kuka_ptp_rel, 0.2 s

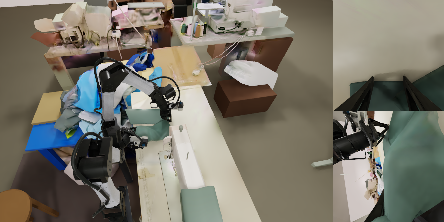R joints 79 96 26 45 25 101, 146 156 79, 57 73 -38, -24 -30 -92, 10. L joints 6 104 57 -23 9 20, 378 238 15, 36 -11 -93, -27 -96 1, 58. Camera 146 -442 875, 20 64 -75, 96 -29 0

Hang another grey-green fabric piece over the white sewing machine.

R: PTP_REL {A1 0.02, A2 0.06, A3 -0.02, A4 -0.05, A5 -0.09, A6 -0.15}
R: GRIP(0.0)
L: PTP_REL {A1 -0.22, A2 -0.40, A3 2.71, A4 -3.10, A5 -0.07, A6 -0.14}
L: GRIP(57.8)
